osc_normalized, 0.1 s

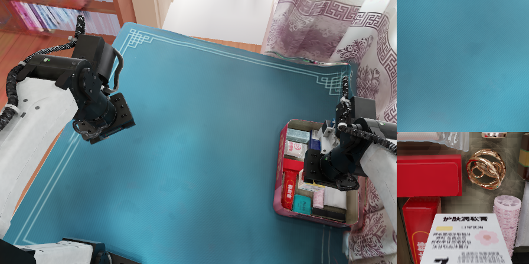R 333 -195 86, 2 1 -100, 9 -100 -1, 45. L 285 273 154, 14 2 -99, 68 -73 8, 50. Camera 94 18 699, 40 13 -91, 30 -95 0

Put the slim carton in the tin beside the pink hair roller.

[-0.002, 0.000, -0.017, 0.000, 0.000, 0.000, 0.10, 0.000, 0.000, 0.000, 0.000, 0.000, 0.000, -0.06]
